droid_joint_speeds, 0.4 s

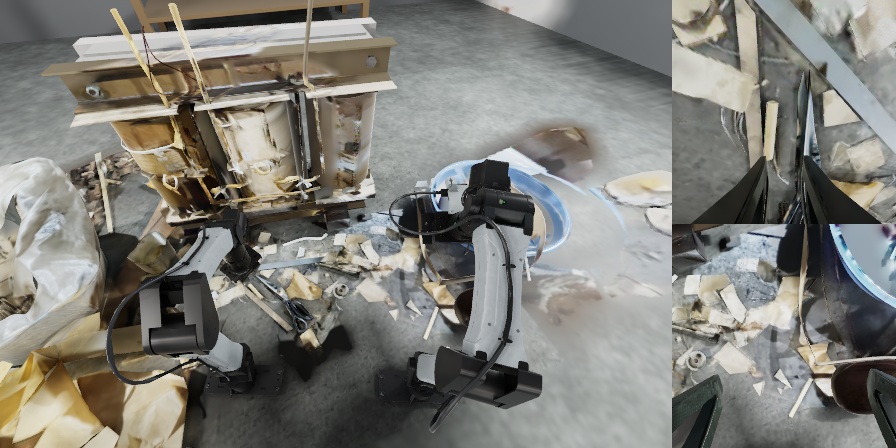R joints -12 77 99 -83 -7 -12, 278 -267 310, 49 2 -87, 3 -100 0, 98. L joints 7 87 61 -60 0 -48, 267 263 83, 7 0 -100, 82 -57 5, 24. Camera -126 -25 829, 63 3 -78, 4 -100 -1

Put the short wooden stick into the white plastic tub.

[0.00, 0.00, 0.00, 0.00, 0.00, 0.00, 0.00, -0.18, 0.14, 0.07, -0.11, -0.06, -0.02, 0.70]
